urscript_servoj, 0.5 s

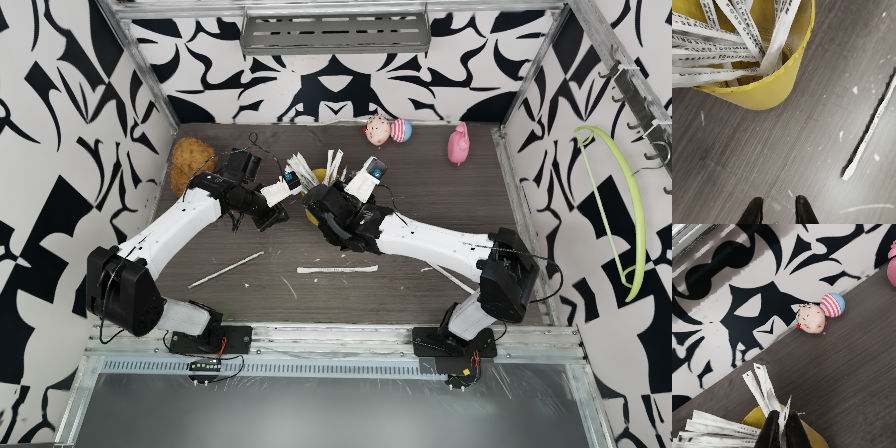R joints 61 88 69 -20 65 68, 313 -55 265, 95 -16 -26, -27 -82 -50, 5. L joints -25 79 64 -46 19 33, 278 126 154, 25 -45 -85, -87 -49 1, 20. Camera -192 -35 917, 50 3 -86, 1 -100 -2
servoj([1.0572, 1.5287, 1.1985, -0.3545, 1.1374, 1.1832]) # right
rq_move(240) # right
servoj([-0.4321, 1.3799, 1.1085, -0.8090, 0.3329, 0.5812]) # left
rq_move(198) # left

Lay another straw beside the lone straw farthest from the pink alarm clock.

servoj([1.0473, 1.3778, 1.2925, -0.5516, 1.1833, 1.1555]) # right
rq_move(242) # right
servoj([-0.4857, 1.3781, 1.1415, -0.5445, 0.4457, 0.4468]) # left
rq_move(197) # left
